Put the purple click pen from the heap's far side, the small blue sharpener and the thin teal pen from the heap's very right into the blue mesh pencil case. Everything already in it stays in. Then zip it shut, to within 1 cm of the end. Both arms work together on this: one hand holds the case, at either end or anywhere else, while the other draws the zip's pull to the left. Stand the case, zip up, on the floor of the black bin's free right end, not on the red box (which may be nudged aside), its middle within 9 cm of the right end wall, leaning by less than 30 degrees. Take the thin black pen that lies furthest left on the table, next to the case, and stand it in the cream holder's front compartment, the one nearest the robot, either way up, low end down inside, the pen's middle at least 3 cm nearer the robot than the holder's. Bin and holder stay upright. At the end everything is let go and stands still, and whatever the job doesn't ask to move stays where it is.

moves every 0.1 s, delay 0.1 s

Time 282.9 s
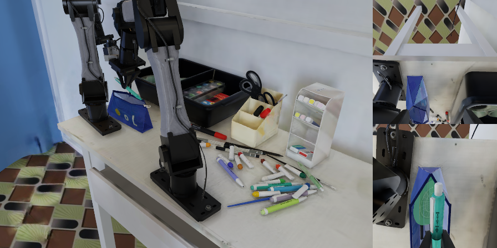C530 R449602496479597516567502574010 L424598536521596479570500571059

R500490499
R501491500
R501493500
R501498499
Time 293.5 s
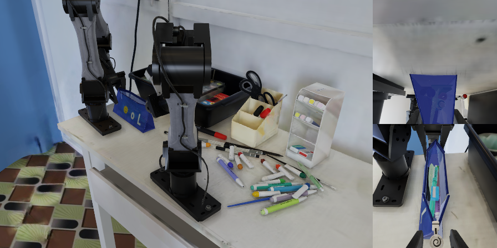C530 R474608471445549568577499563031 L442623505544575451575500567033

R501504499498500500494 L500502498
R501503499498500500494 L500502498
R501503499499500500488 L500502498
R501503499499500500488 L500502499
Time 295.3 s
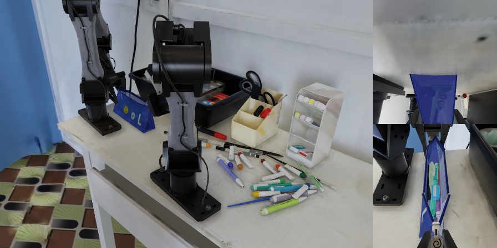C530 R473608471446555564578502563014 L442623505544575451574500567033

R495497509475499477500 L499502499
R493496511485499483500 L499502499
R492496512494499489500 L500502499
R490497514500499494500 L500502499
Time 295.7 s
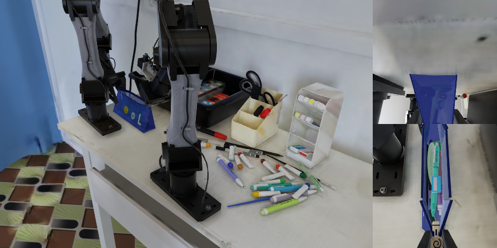C530 R471607474459579545578504562014 L442623505544575451574500567033

R488496518502499497500 L500502498
R484496522 L499502499
R480497527504500500500 L500502499
R476497531506499501500 L500502499
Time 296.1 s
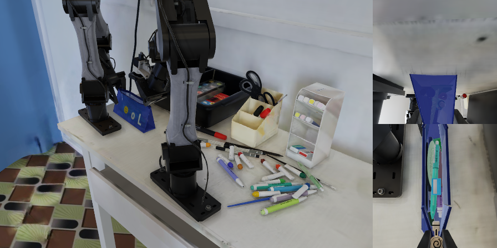C530 R469607476463583541578503563014 L442623505544575451574500567033

R500500500500500500500 L500502498
R500500500 L500502499
R505500493 L500502498
R503500493 L500502498
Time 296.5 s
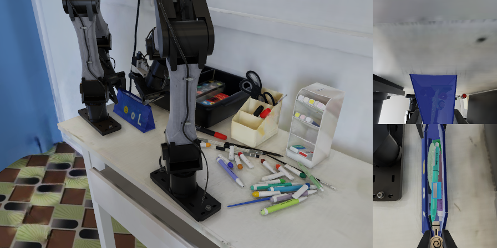C530 R468607477464584540578504562014 L442623505544575451574500567033

R497499501503499501500 L500502498
R491497509506499502500 L499502499
R486497514507499503500 L499502499
R483496521508499504500 L499502499
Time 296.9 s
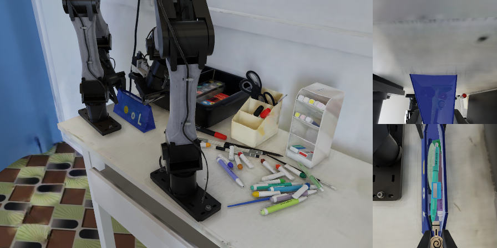C530 R469607477464584540578504562014 L442623505544575451574500567033

R478496526510498504500 L500502499
R473495531511497504500 L500502499
R470495535512496505500 L499502499
R467494538514496506500 L500502499
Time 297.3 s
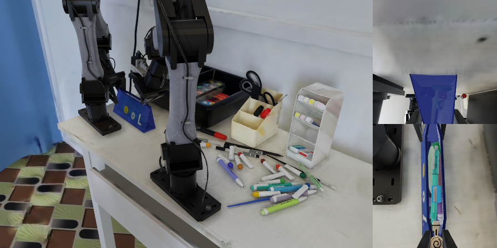C530 R467607479464584540579504562014 L442623505544575451574500567034

R464494540515496507500 L500502498
R468494535513497507500 L500502498
R467494536512497507500 L500502498
R500500500500500500500 L500501498
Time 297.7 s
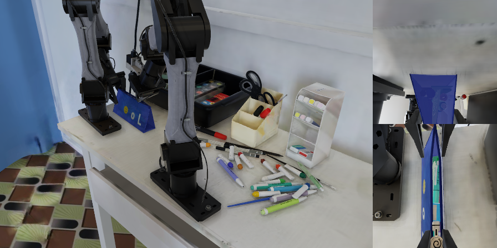C530 R463608484463582542578503563014 L442623505544575451574500567034

R500500500 L500501497
R500500497 L500502498
R501500496 L500502498
R503501494495499495500 L500502498
R503501492489498490500 L500502498
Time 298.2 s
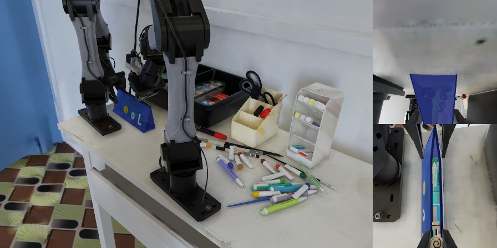C530 R463607484463583542578503563014 L442623505544575451574500567034

R504501492484498485500 L500502498
R505503491482497482500 L499502500
R500501498487497485500 L499502500
R495499505492497489500 L499502500
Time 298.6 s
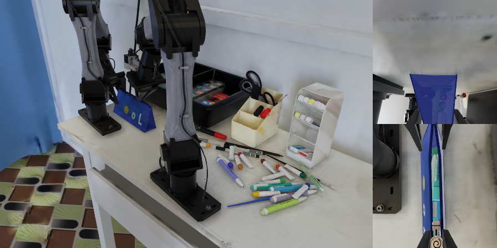C530 R463607484472592529578504562014 L442623504545574451574500568034

R492499509497497493500 L499502500
R489499512500497496500 L499502500
R487500514502498498500 L499502500
R485499516503498499500 L499502500
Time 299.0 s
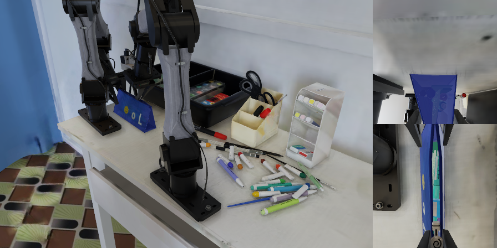C530 R462607485478595521577503563014 L442623504545574451574500568034

R484500518503498499500 L499502500
R484500518503499500500 L499502500
R483500518503499500500 L499502500
R484500518503500500500 L499502500
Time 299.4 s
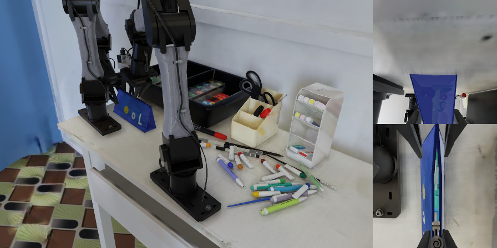C530 R459607489479596521576503565014 L442623504545574451574500568034

R484500518503500500500 L499502500
R485500517503500501500 L499502500
R486500515503500501500 L499502500
R487500514503500501500 L499502500
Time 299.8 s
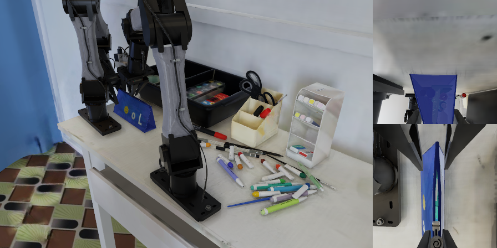C530 R456607492479596521576503565014 L442623504545574451574500568034

R487500515504500501500 L499502500
R487500515504499501500 L499502500
R488500514504499500500 L499502500
R490500512504500500500 L499502500
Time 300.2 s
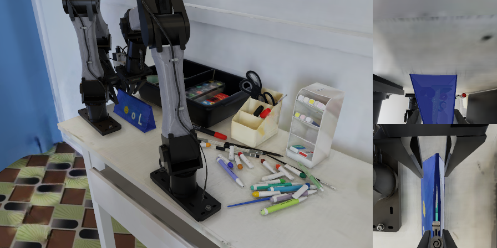C530 R454607494479596521576503565014 L442623504545574451574500568034

R491499510504500500500 L499502500
R493500508503500500500 L499502500
R493500508503500500500 L499502500
R493500508503500501500 L499502500
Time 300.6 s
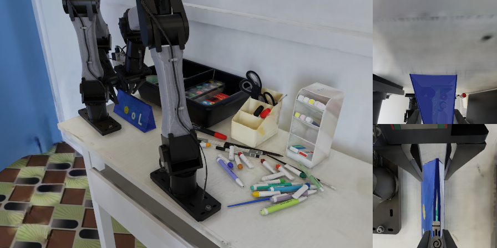C530 R454607495479596521576502565014 L442623504545574451574500568034

R493500508504500501500 L499502500
R493500508503500501500 L499502500
R494500507503500501500 L499502500
R495500506 L499502500
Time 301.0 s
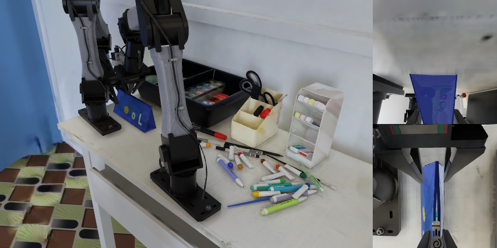C530 R453607495479595522576502565014 L442623504545574451574500568034

R497500504 L499502500
R498500502 L499502500
L499502500
L499502500
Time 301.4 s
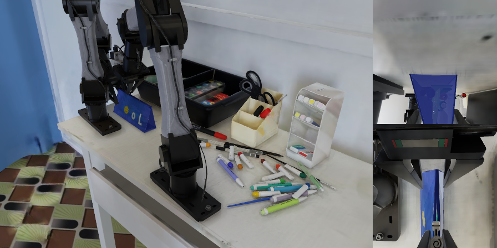C530 R452607497479595524576501565014 L442623504545574451574500568034

L499502500
L499502500
R496496506505499504500 L499502500
R492493512511499508500 L499502500
R488489518516499512500 L499502500
R488486520518499514500 L499502500
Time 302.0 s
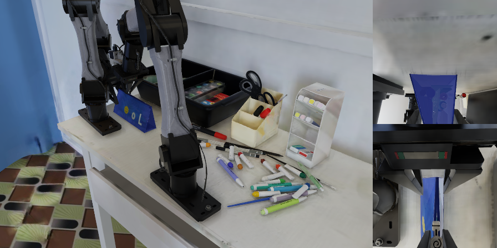C530 R450607499475593528576501565014 L442623504545574451574500568034

R489482520519500514500 L499502500
R488478522520500515500 L499502500
R495486512519501516500 L499502500
R500492504517501516500 L499502500
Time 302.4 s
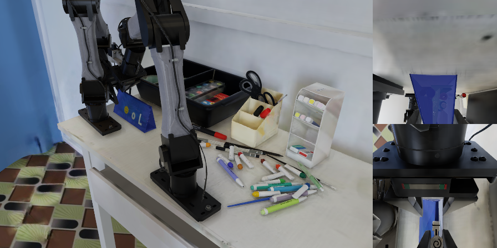C530 R446607503465585541575499566014 L442623504545574451574500568034

R503494498514501513500 L499502500
R500496499509500510500 L499502500
R498499501506500508500 L499502500
R496499502504499507500 L499502500
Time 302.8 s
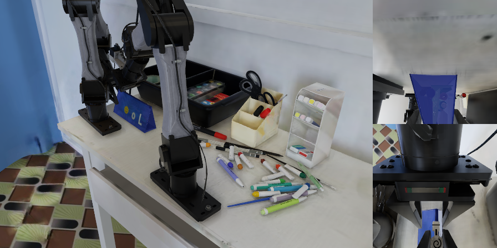C530 R445608504458574552576498565014 L442623504545574451574500568034

R496499503503499506500 L499502500
R496499505502499505500 L499502500
R497499505502499505500 L499502500
R496500505502499504500 L499502500
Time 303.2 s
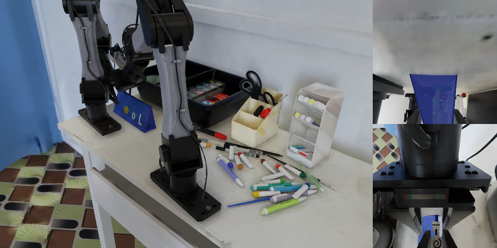C530 R444608506455571554576499565014 L442623504545574451574500568034

R496502505501499504500 L499502500
R495502506501499503500 L499502500
R497502504 L499502500
R498502503 L499502500
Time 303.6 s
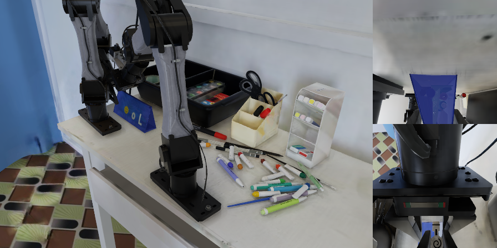C530 R443608507454570555576499565014 L442623504545574451574500568034

R498502503 L499502500
R498502503 L499502500
R498502503 L498502500
R498502503 L499502500
R498502503 L499502500
R498502503 L499502500
R498502503 L499502500
R498502503 L499502500
R498502503 L499502500
R498502503 L499502500
R498502503 L499502500
R498502503 L499502500
R498502503 L499502500
R499501500 L499502500501501501521
R500501498 L499502500501501501521
R501501497499500501514 L497500498500503501514
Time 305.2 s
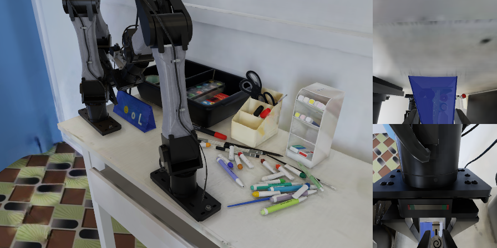C530 R443608507453569556576499565014 L442623505545575452574499568047

R503501495499500501514 L496495493497504501500
R504505492497499500510 L491489497495504502500
R505509488495499498500 L485484502493503502500
R519514471488501492500 L477474518495500505500
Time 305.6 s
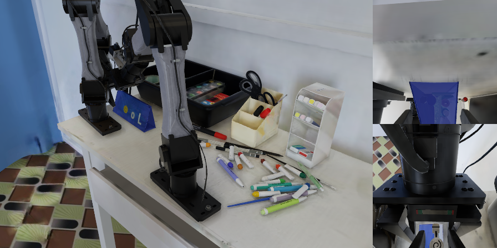C530 R442607508452567556576499565026 L441624505543576451575500566053

R533519455481502486500 L471465532498497508500
R542512447475503478510 L468453540505497513500
R547498445474503472510 L468446539509498516500
R545487451474503468514 L471442537511497517505
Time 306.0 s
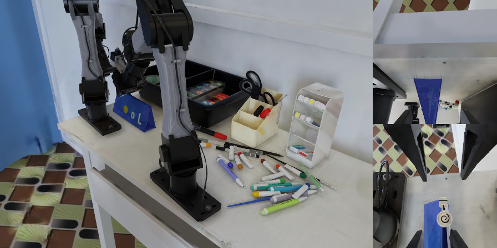C530 R446611500459579546577503564033 L433618520537584460573500568053

R542482455475501466509 L473440536514496517505
R535485458476500467513 L478448526511496514500
R532495459475499468508 L483457517508496511500
R529507465477499472508 L489471503502496507500
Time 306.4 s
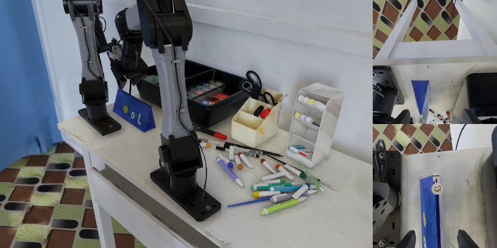C530 R451601497479591535578494562049 L426604536525594478572497569058

R526511469479499476500 L493480496500497504500
R525509472484499482500 L495484492499498503500
R522504476488500487500 L496485493499498503500
R521503477491500489500 L496486493499498502500
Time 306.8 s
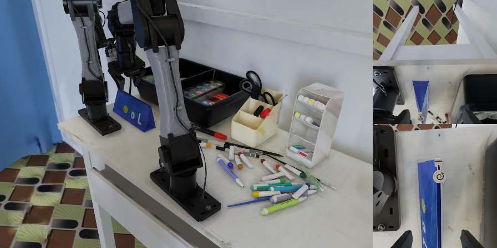C530 R452602494492597524576491564054 L425601537523595480572498570058

R519502480492499491500 L496486494499498502500
R517501482493499492500 L497487495
R516501483493499492500 L498490496
R515501484494499493500 L499495497
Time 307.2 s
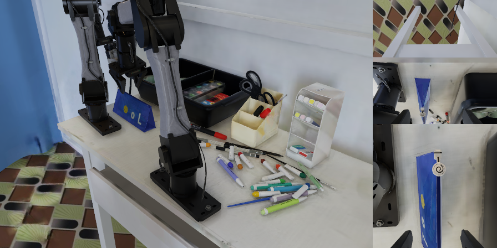C530 R454603493495598521576490564054 L424598536522595480571499571058

R512500486495499495500 L500499498
R508499490496499496500
R505499493498499498500
R503498496
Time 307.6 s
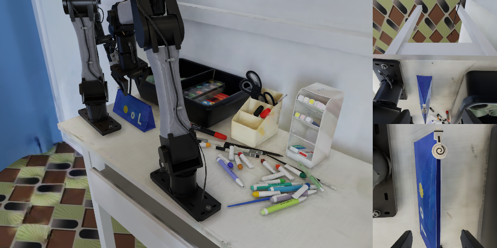C530 R456603490500599517575489565054 L424597535521595479570500571058

R501498499
R500498499
R500498499
R500498500
R500498499
R500498499
R500498499
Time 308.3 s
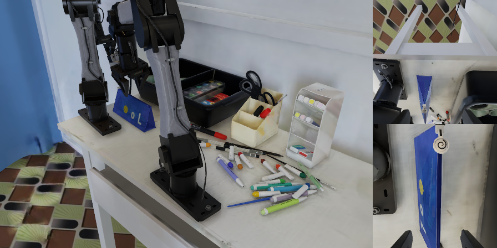C530 R457603490501599516575489565054 L424597535521595479570500571058

hold
hold
R500503500
R500502500
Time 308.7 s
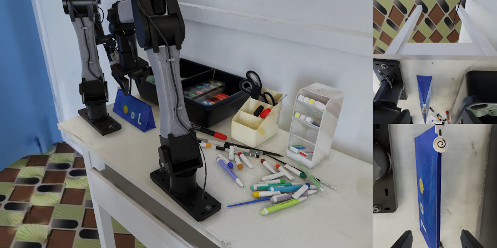C530 R457602489500599517575489565054 L424597535521595479570500571058

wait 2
R498509505501500501500
R496516510502500502500
R496525511
R495530512501500501500
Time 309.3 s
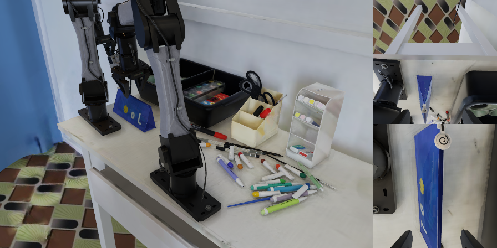C530 R457605489500599517575489565054 L424597535521595479570500571058

R496534508499500500500
R497537505497500499500
R499533504497500499500
R499525504497500499500
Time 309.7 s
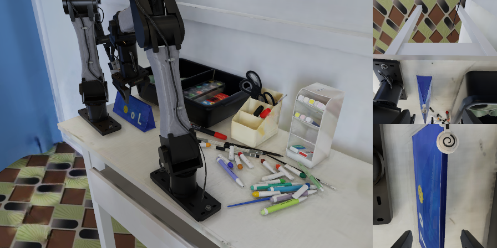C530 R457611489500599517575489565054 L424597535521595479570500571058

R498517505
R497513506
R498513505499500500491
R498514504498500500491
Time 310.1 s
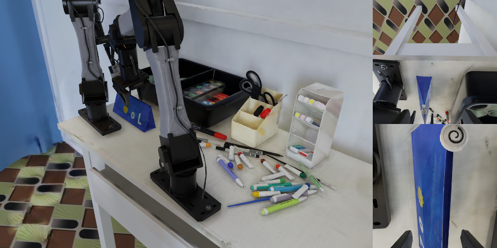C530 R456613490500599516575489565053 L424597535521595479570500571058

R498512503498500500482
R499507502499500500482
R499502502500500500482
R499498502501500500482
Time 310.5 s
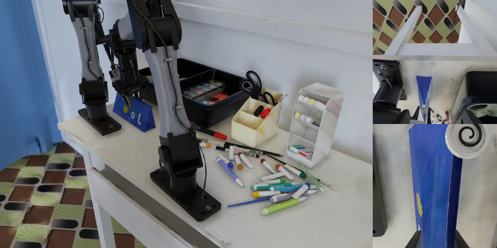C530 R456617490501599514575489565032 L424597535521595479570500571058

R502499498499500499482
R504500493497500499482
R506489488495501498482
R509479483493501497491
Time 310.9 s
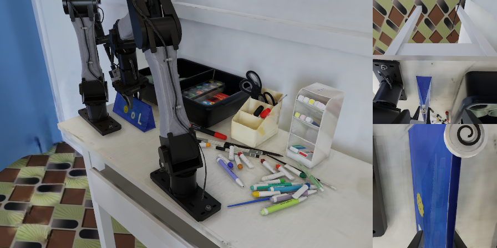C530 R456617490501599515575489565029 L424597535521595479570500571058

R510458482493502497491
R511440483495503497491
R510427488498506499490
R511422488500508499490
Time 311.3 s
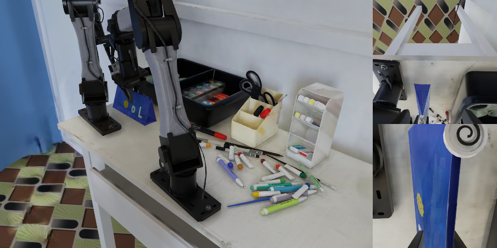C530 R457608489503599510575491566028 L424597535521595479570500571058

R521423494504518501490
R532426500508526503490
R558448498506538501490
R578464495505546500490
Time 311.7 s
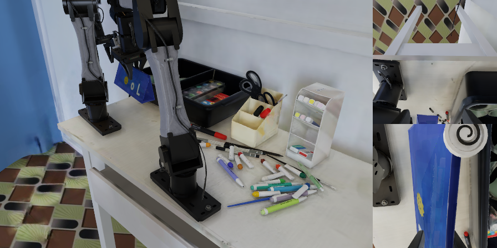C530 R460590492502599515583490554028 L424597535521595479570500571058

R589476492504551499490
R591483490503553498490
R588488489502553498490
R584491489502553498490
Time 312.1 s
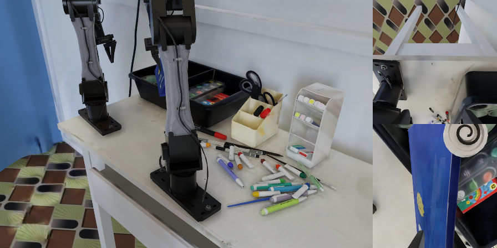C530 R487585494509598515599490508028 L424597535521595479570500571058

R582492491503551498490
R580493493503550497490
R574497496502545497490
R569502499501541497490
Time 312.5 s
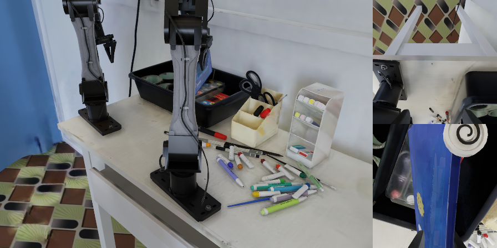C530 R513585493516598512591490459028 L424597535521595479570500571058

R554507497500532498490
R542508495498524498490
R524501494499515497490
R512495496500509497490
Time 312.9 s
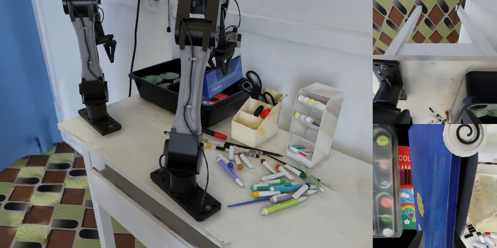C530 R530590493518598506574490434028 L424598535521595479570500571058

R506492496500506497490
R505491496500505497490
R505491496500504497490
R504492495500504497490
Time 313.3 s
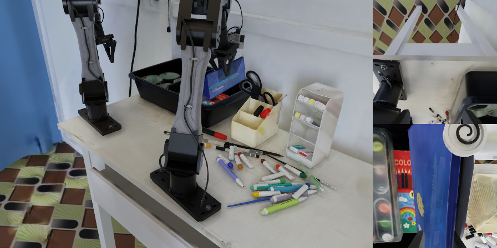C530 R531590494519598505572490431028 L424598535521595479570500571058

R504494495499503497490
R502495495499502498490
R501496496
R500497498
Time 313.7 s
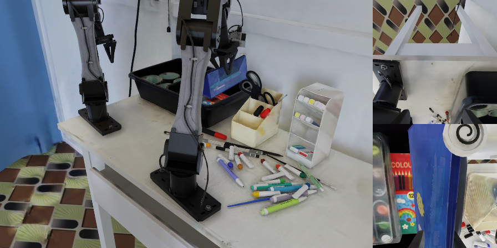C530 R532588493521598504570488429028 L424598535521595479570500571058

R500498499
R500498499
hold
hold
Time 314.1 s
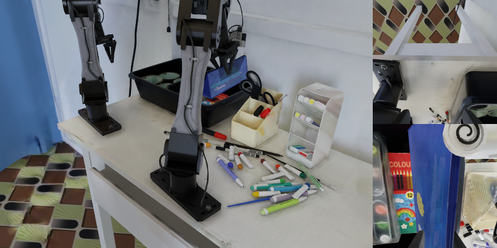C530 R532588492521598504570488429028 L424598535521595479570500571058

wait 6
R501508505502500501490
R503518510504499502490
R504534507502500503490
R505545503500500504490
R503545503500500504490
R501541505502499504490
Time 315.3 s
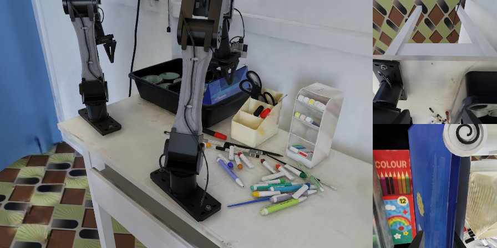C530 R533598491520598500568486428028 L424598535521595479570500571058

R499537506502499503490
R498535504501499503490
R499531503
R499530502
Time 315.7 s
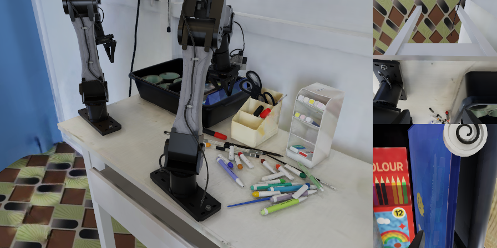C530 R533608492518598501569488428027 L424598535521595479570500571058

R498529499498499502490
R497529497497499502490
R498524496496499502490
R498521496496499502490
